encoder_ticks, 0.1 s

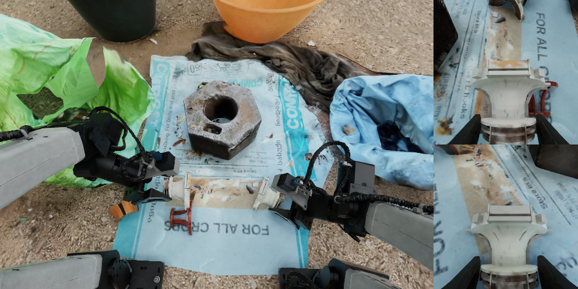R joints -12 77 15 -16 -48 -73, 191 -144 18, 29 69 -66, 92 -40 -1, 63. L joints 6 85 42 -57 42 93, 197 135 79, -5 -68 -73, -99 -6 12, 60. Camera 53 -2 571, 47 4 -88, 4 -100 -2
1909,2928,2222,1865,1506,1213,63,2112,3013,2531,1405,2529,3102,60

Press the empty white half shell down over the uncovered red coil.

1911,2920,2223,1860,1525,1219,59,2122,3016,2503,1488,2590,3118,56
